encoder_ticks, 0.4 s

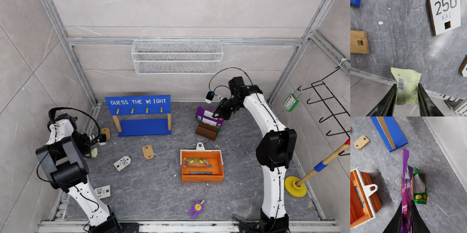R joints 10 128 127 -69 -25 -49, 491 -147 171, 23 47 -85, 89 -45 -1, 9. L joints 30 113 88 -66 5 100, 330 480 74, 4 -9 -100, -93 -36 0, 38. Camera -121 65 891, 64 -1 -77, -1 -100 1
2165,3510,3495,1265,1766,1487,9,2394,3339,3048,1297,2110,3180,38

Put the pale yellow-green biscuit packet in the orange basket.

2169,3510,3496,1265,1769,1489,0,2358,3331,3061,1279,2122,3165,0
